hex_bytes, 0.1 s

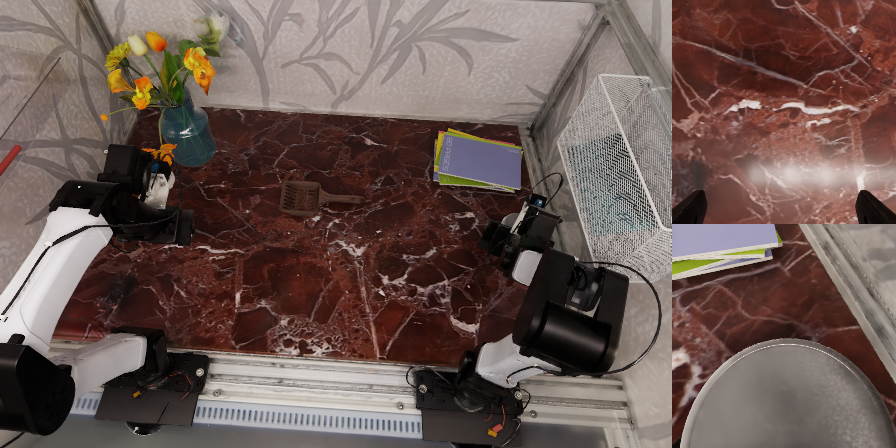R 419 811 471, 30 69 66, 91 0 -41, 95. L -314 698 416, 3 93 37, 100 -1 -6, 89. Camera 860, 2 85 53, 100 -2 0

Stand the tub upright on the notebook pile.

8038047FA8008008000048008008008008008000D9
